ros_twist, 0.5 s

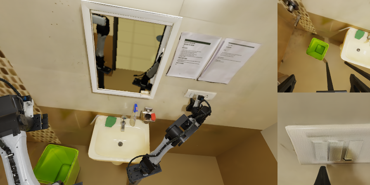R 299 -669 411, 93 -35 -10, -35 -94 -2, 0. L 275 269 519, 50 0 -86, -3 -100 -2, 93. Camera -146 18 1177, 57 -32 -75, -31 -94 16

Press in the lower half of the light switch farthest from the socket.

right_twist: {linear: {x: 0.023, y: -0.011, z: 0.002}, angular: {x: 0.00, y: 0.00, z: 0.00}}
right_gripper: {position: 0.000}
left_twist: {linear: {x: 0.000, y: 0.000, z: 0.000}, angular: {x: 0.00, y: 0.00, z: 0.00}}
left_gripper: {position: 0.093}
